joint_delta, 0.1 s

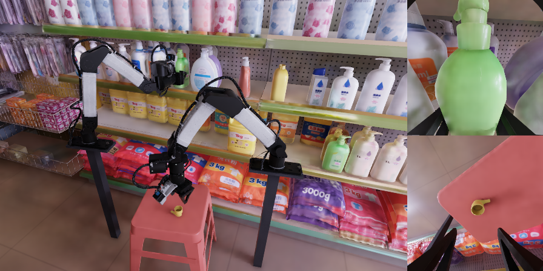R joints 111 135 81 -36 0 -40, -140 -47 43, 0 0 -100, 49 87 0, 70. L joints -55 101 57 45 -43 0, 372 88 400, 98 -20 1, -20 -98 1, 61. Camera -844 -299 774, 84 18 -51, 21 -98 0

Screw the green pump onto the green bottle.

R500500500500500500499 L499514481503513499460
